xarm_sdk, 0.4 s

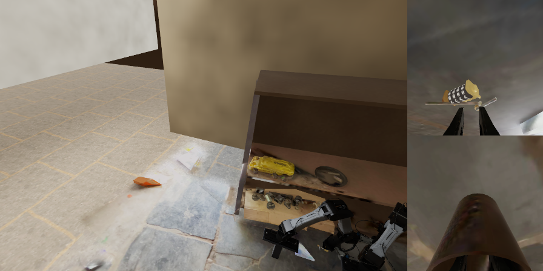R 212 -331 87, -1 1 -100, 94 -34 -1, 26. L 181 -84 32, 15 20 -97, -85 52 -2, 19. Camera -866 368 1417, 78 35 -53, 41 -91 0
right.set_servo_cartesian([211.7, -331.3, 87.2, -179.2, -0.5, 70.3])
right.set_gripper_position(241)
left.set_servo_cartesian([180.9, -84.3, 32.5, -178.5, 14.5, -121.2])
left.set_gripper_position(179)

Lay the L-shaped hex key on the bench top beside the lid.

right.set_servo_cartesian([213.6, -332.0, 88.2, -179.8, -0.3, 70.3])
right.set_gripper_position(237)
left.set_servo_cartesian([173.8, -71.8, 18.9, -180.7, 15.8, -122.3])
left.set_gripper_position(165)
